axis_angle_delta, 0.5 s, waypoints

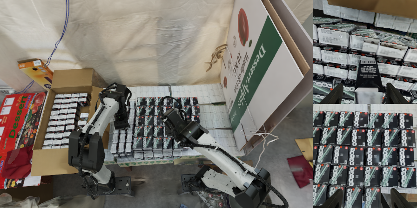R 239 -102 192, 57 0 -83, 0 -100 0, 67. L 287 161 116, -3 0 -100, 99 16 -3, 61. Camera -81 3 967, 49 -2 -87, -4 -100 0

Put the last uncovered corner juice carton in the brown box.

right position: 0.0 0.0 0.0; rotation: 0.68 0.58 0.46 0.1; gripper: 6.8
left position: 0.3 -0.2 -0.2; rotation: -0.44 -0.56 -0.70 0.7; gripper: 6.2
